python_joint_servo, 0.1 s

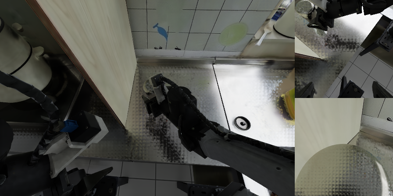R joints 36 85 32 30 0 0, 334 18 321, 74 55 -38, 60 -80 1, 76. L joints -52 38 70 -82 0 0, 91 116 465, 40 -50 -77, -78 -62 1, 82. Camera 61 0 747, 51 7 -86, 8 -100 -3
right.servo_j([0.637, 1.479, 0.559, 0.528, -0.006, -0.007])
right.gripper.move(0.076)
left.servo_j([-0.901, 0.669, 1.214, -1.423, -0.001, -0.004])
left.gripper.move(0.082)

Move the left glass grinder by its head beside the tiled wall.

right.servo_j([0.637, 1.510, 0.562, 0.541, -0.014, -0.011])
right.gripper.move(0.068)
left.gripper.move(0.084)
